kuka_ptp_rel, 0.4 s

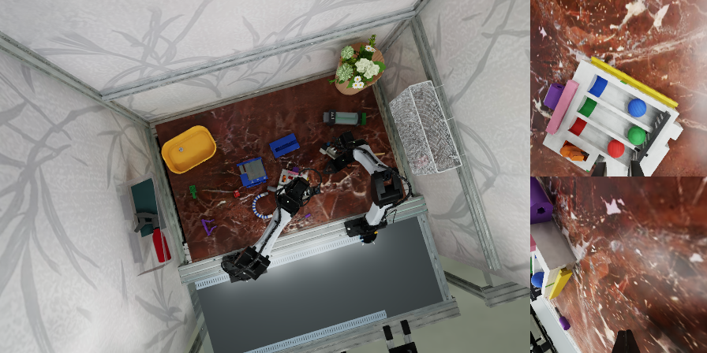R joints 1 120 71 -58 -42 -21, 295 -190 23, -23 67 -71, 16 -69 -70, 0. L joints -50 103 78 -46 6 42, 245 -18 113, 12 -31 -94, -99 4 -14, 14. Camera 285 116 1378, 5 -1 -100, -27 -96 0

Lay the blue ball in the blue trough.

R: PTP_REL {A1 6.46, A2 -11.89, A3 -16.49, A4 28.71, A5 -0.02, A6 31.32}
L: PTP_REL {A1 -2.06, A2 -4.31, A3 -6.29, A4 6.88, A5 -8.15, A6 -13.15}
L: GRIP(14.2)
